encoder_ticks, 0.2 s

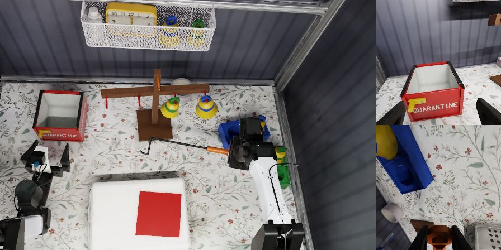R joints -1 96 82 -56 -1 100, 384 -307 155, 33 1 -94, -93 19 -32, 32. L joints 2 97 22 75 10 6, 415 289 159, 99 -13 0, -13 -99 -7, 92. Camera 2 -2 1205, 42 -13 -90, -6 -99 12
2031,3143,2982,1410,2042,3182,32,2068,3153,2297,2899,2164,2111,92

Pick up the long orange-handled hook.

2082,3220,3010,1353,2024,3241,0,2068,3153,2297,2899,2164,2111,92
